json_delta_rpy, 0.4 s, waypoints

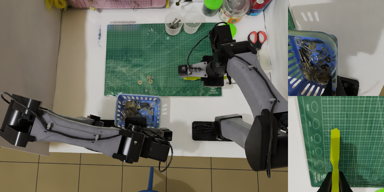R 191 -171 47, -1 14 -99, 100 2 -1, 13. L 9 66 69, 28 1 -96, -96 6 -28, 3. Camera -13 -8 844, 16 7 -98, 2 -100 -6

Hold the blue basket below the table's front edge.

{"right": {"position": {"x": 19.0, "y": 61.8, "z": 2.1}, "rotation": {"roll": -1.5, "pitch": -2.0, "yaw": 2.0}, "grip": 0.00}, "left": {"position": {"x": -154.2, "y": -24.8, "z": 6.3}, "rotation": {"roll": -1.8, "pitch": -1.7, "yaw": 3.7}, "grip": 0.00}}
